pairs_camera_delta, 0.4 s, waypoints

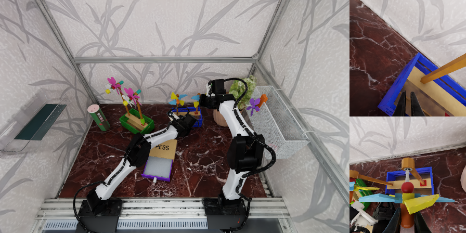R 160 -83 880, -28 -5 96, 94 19 29, 17. L 6 14 1016, -28 -40 87, 75 -65 -6, 4. Camera 878, 0 -65 -76

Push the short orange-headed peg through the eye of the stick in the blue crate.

R: position x=+0 y=+3 z=+2 rotation rx=-0.8 ry=+0.1 rz=+0.0 grip=-17 | L: position x=-1 y=+23 z=+19 rotation rx=-4.5 ry=-0.5 rz=+2.7 grip=+1
